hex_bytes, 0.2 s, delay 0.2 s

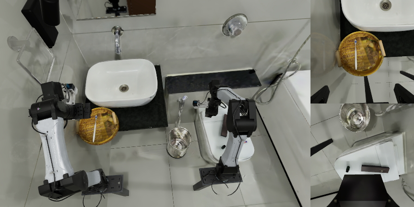R 318 962 509, 1 100 1, 24 -1 97, 46. L -361 675 366, -2 89 45, 100 -1 7, 95. Camera 986, -2 86 52, 100 2 0

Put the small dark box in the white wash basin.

A4E7287237FA8027978A1800800800800800800000
